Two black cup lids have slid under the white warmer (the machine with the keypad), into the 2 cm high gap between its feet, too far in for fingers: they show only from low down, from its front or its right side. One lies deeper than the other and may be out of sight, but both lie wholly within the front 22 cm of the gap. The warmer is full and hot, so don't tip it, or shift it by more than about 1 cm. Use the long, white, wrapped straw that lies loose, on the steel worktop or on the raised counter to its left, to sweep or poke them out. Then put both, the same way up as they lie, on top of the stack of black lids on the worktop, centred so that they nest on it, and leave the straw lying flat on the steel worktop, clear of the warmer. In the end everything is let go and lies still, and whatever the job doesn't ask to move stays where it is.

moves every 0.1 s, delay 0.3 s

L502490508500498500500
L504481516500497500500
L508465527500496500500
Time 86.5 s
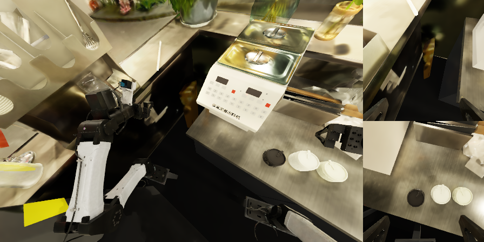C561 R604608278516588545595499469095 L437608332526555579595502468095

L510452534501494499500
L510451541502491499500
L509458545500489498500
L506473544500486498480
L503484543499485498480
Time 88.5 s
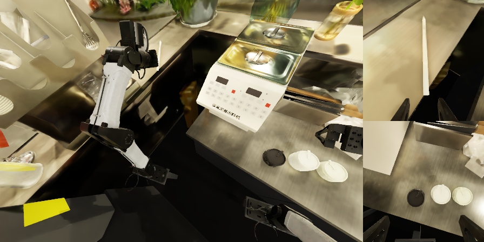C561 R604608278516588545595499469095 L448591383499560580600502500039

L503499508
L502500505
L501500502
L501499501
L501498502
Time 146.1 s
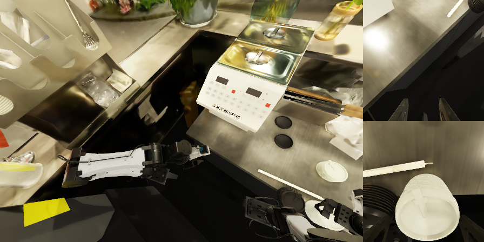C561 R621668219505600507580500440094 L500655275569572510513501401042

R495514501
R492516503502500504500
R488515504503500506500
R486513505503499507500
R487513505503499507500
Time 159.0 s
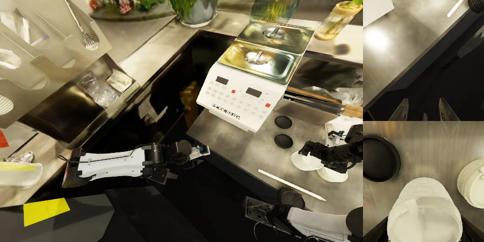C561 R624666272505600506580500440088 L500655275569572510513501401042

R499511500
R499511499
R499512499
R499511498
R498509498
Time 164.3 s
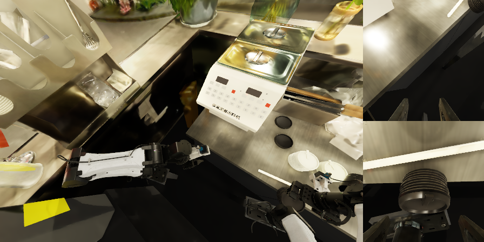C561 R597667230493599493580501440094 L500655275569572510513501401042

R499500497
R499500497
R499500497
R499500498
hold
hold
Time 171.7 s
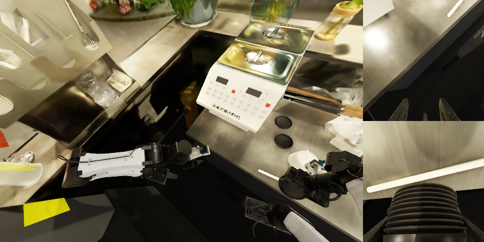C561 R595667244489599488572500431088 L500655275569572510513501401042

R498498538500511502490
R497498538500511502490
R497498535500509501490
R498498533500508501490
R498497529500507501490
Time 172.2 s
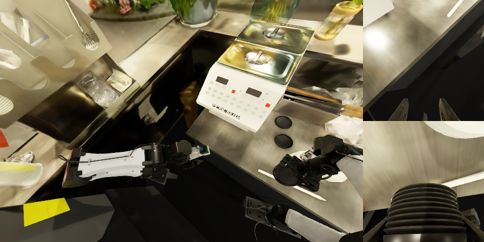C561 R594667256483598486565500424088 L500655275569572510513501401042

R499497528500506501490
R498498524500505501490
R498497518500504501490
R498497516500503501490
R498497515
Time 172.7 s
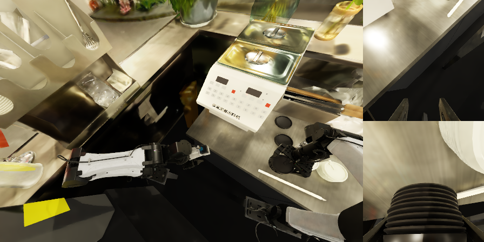C561 R593668267481597485560500420088 L500655275569572510513501401042

R498497514
R498497513499502500490
R499497513
R499497512
R498496507
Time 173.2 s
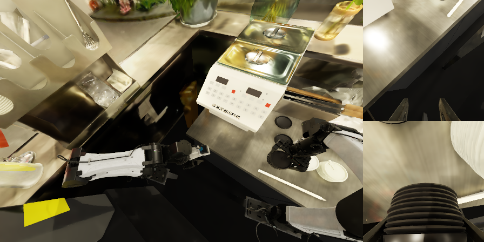C561 R593669272480597485559500419088 L500655275569572510513501401042

R498496504
R498496503
R498496503
R498496503
R498496502
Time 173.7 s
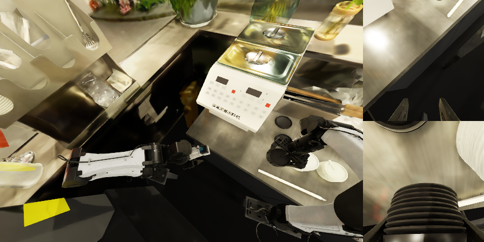C561 R593669275480597485558500419088 L500655275569572510513501401042

R498498500
R498499499
hold
hold
hold
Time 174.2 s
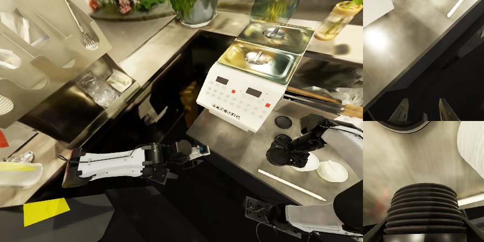C561 R593668275480597485557499418088 L500655275569572510513501401042

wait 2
R500507501500500500507
R500515502
R500514502
R499517501
R499517500
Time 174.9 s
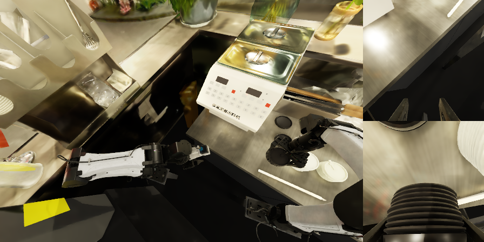C561 R593668275480597485557499418088 L500655275569572510513501401042

R499517500
R500516500
R501514501
R502513501
R503513501
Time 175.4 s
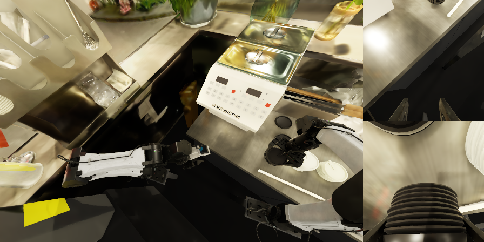C561 R593673276480597484557499418089 L500655275569572510513501401042

R503513500
R504512500
R503510499
R503509498
R502509498
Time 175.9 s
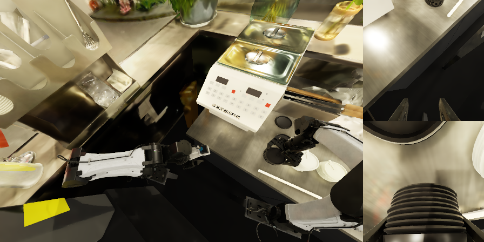C561 R593676278480597485557499418089 L500655275569572510513501401042

R502509498
R502509498
R502509498
R501509499
R501508499
R501508499
R501508498
R501508499
R501508499
R501508499
R500504497
R499499496500499501500
R497500494499499502500
R495501492498498504500
R496503492498498504500
R497505491498499503500
R497504492498499502514
R497504492497499502506
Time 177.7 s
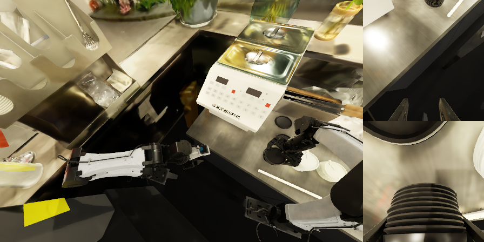C561 R593676278479597485557500418089 L500655275569572510513501401042

R498503493
R499500496
R499498496
R499498496
R499498497
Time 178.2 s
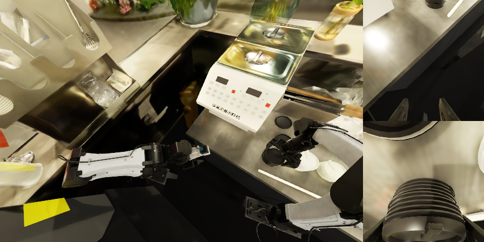C561 R592678276477596483557499418093 L500655275569572510513501401042

R500497498
R500497498
R500497498
R500498499
R501498500
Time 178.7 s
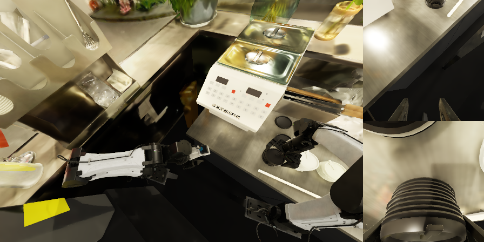C561 R592678276476596482558499419094 L500655275569572510513501401042

R501498500
R501498501
hold
hold
hold
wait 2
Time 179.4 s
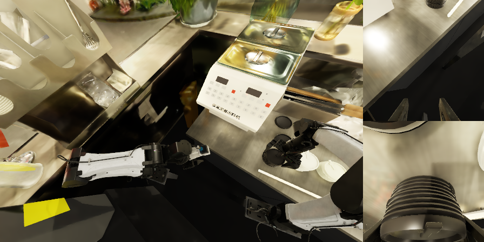C561 R592678275476595482558499419094 L500655275569572510513501401042

hold
R501491502
R502482502
R505474503501500499500
R507470503501500498500
R511473507502498495500
R513477512503497492500
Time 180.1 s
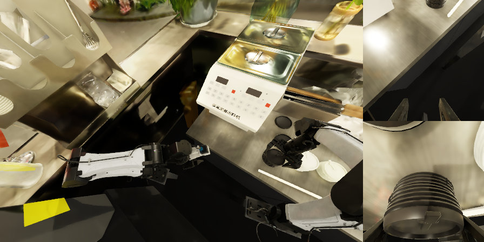C561 R592675275476595482558499419094 L500655275569572510513501401042

R518484521507495488500
R522489528511494484500
R525492534514493482500
R526493542516492481500
R528492547518492480500
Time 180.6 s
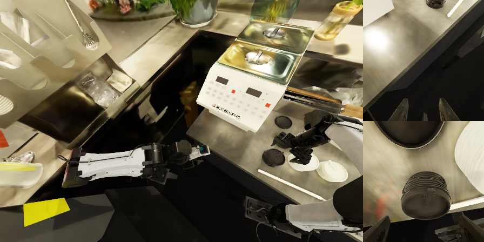C561 R597666280483598488559500419094 L500655275569572510513501401042

R529491550519491479500
R529491550520492479500
R530490551521492478500
R530491551521492478500
R529493551521492478500
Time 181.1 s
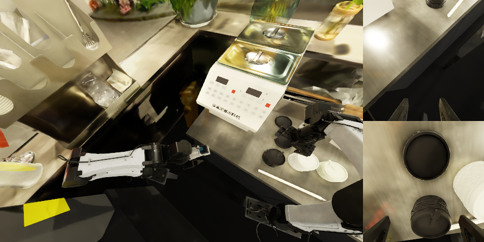C561 R604664291502600502565500424094 L500655275569572510513501401042

R527497549520492479500
R526499549520492479500
R525501549521492478500
R524503550521493478500
R519501541517495483500
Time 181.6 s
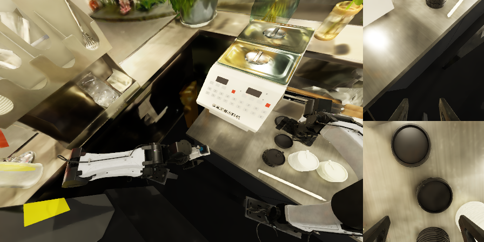C561 R613664304522595523572500431094 L500655275569572510513501401042

R517502540517496485500
R516505537516496487500
R513510533514496488500
R511509530512497490500
R510505528512498490500
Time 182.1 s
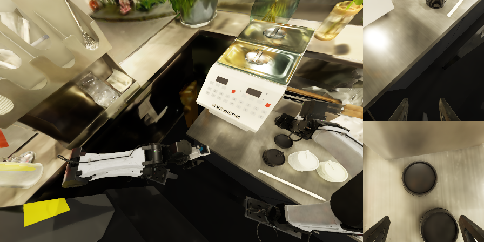C561 R619665315536584542577499436094 L500655275569572510513501401042

R509502526512498491500
R507503524511499492500
R506504522510499493500
R506505521509499493500
R505505520509499493500
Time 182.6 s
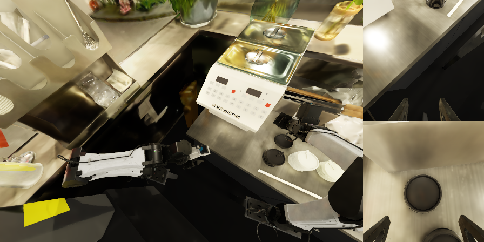C561 R622668321540576551579499438094 L500655275569572510513501401042

R504504518507499494500
R503503515506499495500
R502501513505499496500
R502501511505500497500
R501502510504500497500
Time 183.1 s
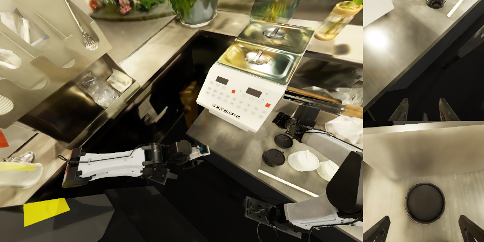C561 R623670324543572555579499439094 L500655275569572510513501401042

R501503510504500497500
R501503508503500498500
R501501506503500498500
R502497504503500499500
R501496503
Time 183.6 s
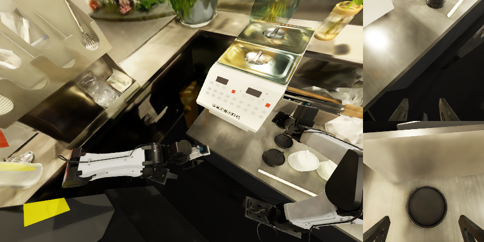C561 R623670326544570557580499440094 L500655275569572510513501401042

R500498502
hold
hold
hold
hold
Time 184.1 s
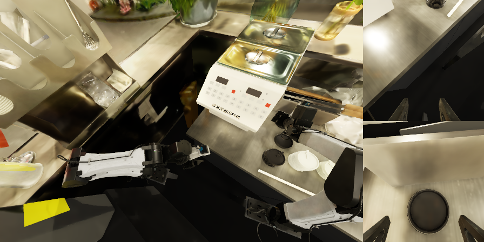C561 R624670328545567559580500440094 L500655275569572510513501401042

R505511501
R509519503499499500500
R509520503
R509519503
R510513503
R510508503
R507510502
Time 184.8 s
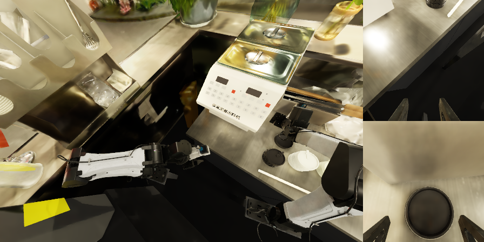C561 R624676328544569557580498440094 L500655275569572510513501401042

R505510501
R504510501
R504508500
R504507500
R504507500
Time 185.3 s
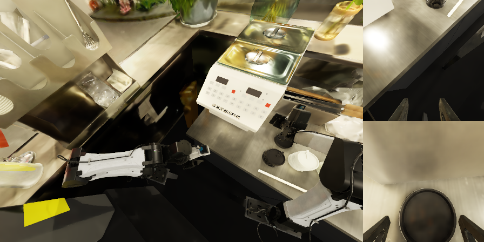C561 R626680329544568558580498441094 L500655275569572510513501401042

R504509500
R504510499
R503508499
R503508497
R502508496
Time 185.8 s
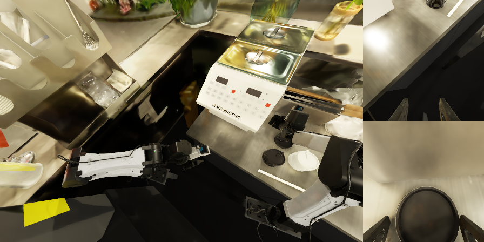C561 R626682329545567559581498441094 L500655275569572510513501401042

R502508495
R502508495
R502508495
R501508495
R500508495498501502500
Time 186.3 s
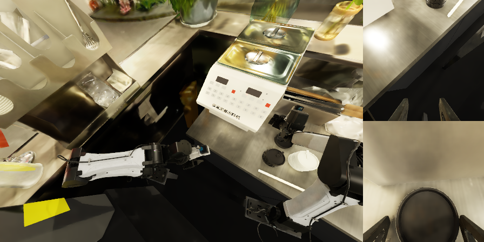C561 R626682330545566560581499441094 L500655275569572510513501401042

R499508495498501502500
R499508495498501502500
R499507495497501502500
R499507495497501502500
R499507495497501502500
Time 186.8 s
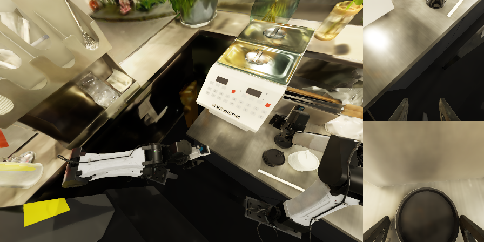C561 R627682330545566561581499441094 L500655275569572510513501401042

R499507496497501502500
R499507496497501502500
R499507496497501502500
R499506496
R499505497
R499505497
R499505497
R499505497
R499505497
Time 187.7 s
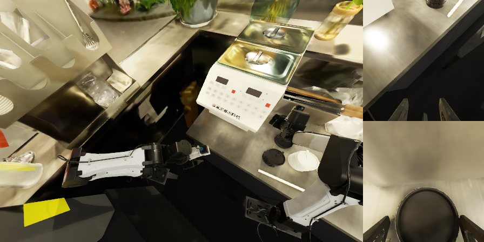C561 R627682330545566560580500441094 L500655275569572510513501401042

R499505497
R499505497
R499505497
R499505497
R499505497
R500500496
R500495496
R501497495
R501497495
R501500494
R502502495
R501504494
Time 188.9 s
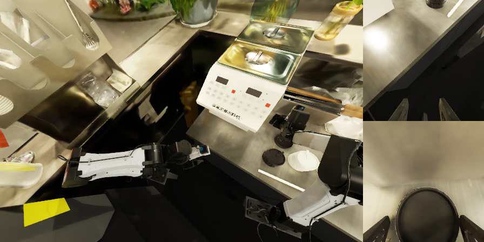C561 R627682330545567560580500440094 L500655275569572510513501401042

R501505494
R501505495
R501505495
R500505495
R500505495
R500505495
R500505495
R500505495
R500505495
R500505495
R499505495
R499505495
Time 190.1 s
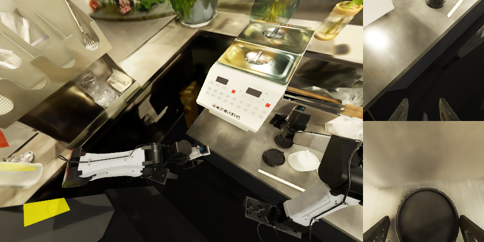C561 R628682330545566560580500440094 L500655275569572510513501401042

R499505495
R499505495
R499505496
R499505496
R499501495
R500496495
R501497494
R501499494
R501501494
R500503494
R500504494
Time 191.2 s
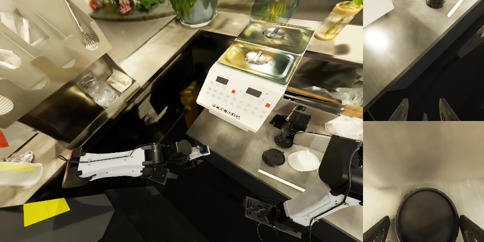C561 R628682330545566560580501440094 L500655275569572510513501401042

R500506494
R500506494
R500505495
R499506495
R499505495
R499505495
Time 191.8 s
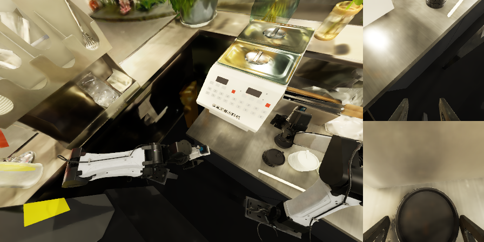C561 R628682330545566561580501440094 L500655275569572510513501401042

R499506495
R499505495
R499505495
R499505495
R499505495
R499505495
R499505495
R499505495
R499499495
R499492495
R499492495
R499493495
R498493497
R498493499
R498493499
R498493499
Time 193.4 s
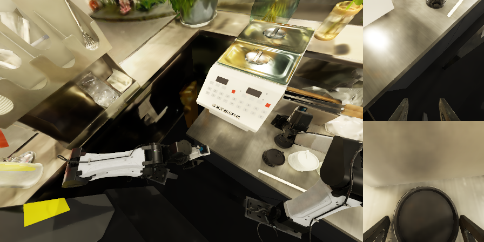C561 R629682328545567559580500440094 L500655275569572510513501401042

R498493500
R498493502
R499492504
R499492505
R499492505503499498500
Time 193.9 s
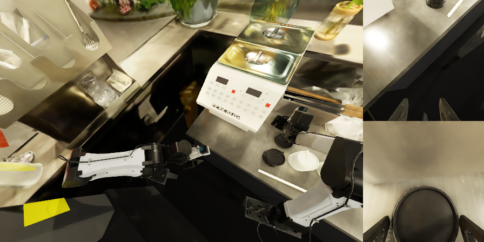C561 R629682327544569558580499439094 L500655275569572510513501401042

R500492506503499498500
R500492506503499498500
R501493505503499498500
R501493505503499498500
R502495504503499499500
R504496504503499499500
R504499504
R503501504503500499500
R503503504503500499500
R503506504
R503506504
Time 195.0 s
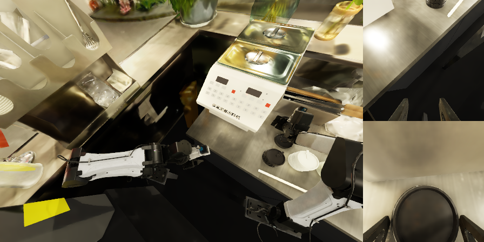C561 R628682326544569557580499440094 L500655275569572510513501401042

R503505504
R503505504
R503506504
R503505504
R503505504
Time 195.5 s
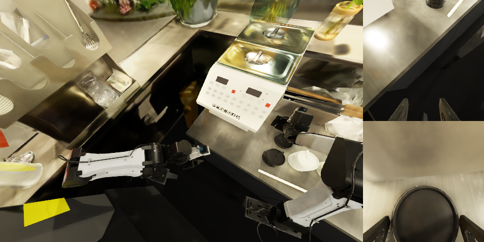C561 R628682326544569557580499440094 L500655275569572510513501401042

R502505503
R501504502
hold
hold
hold
hold
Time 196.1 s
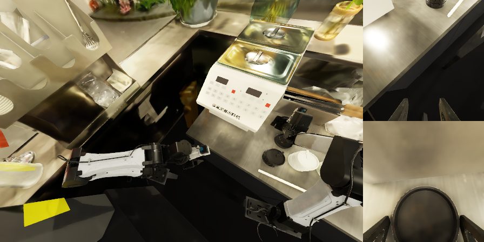C561 R629684327544568559580501440094 L500655275569572510513501401042

R500501500499500499484
R500501500499500499484
R500501499499500499489
R501501499499500499490
R501500499499500499490
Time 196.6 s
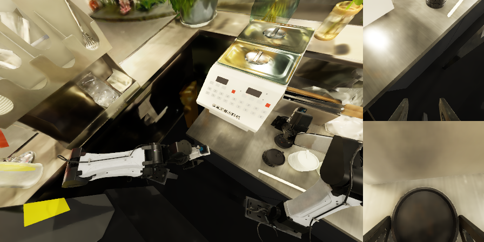C561 R629684328544567559580501440089 L500655275569572510513501401042

R499493498
R498485496499498499490
R492478485499496500490
R487471474499494500490
R481465468500493500490
R483458470503493499490
R488455480507494499490
R491450483510495498490
R492449483511496498490
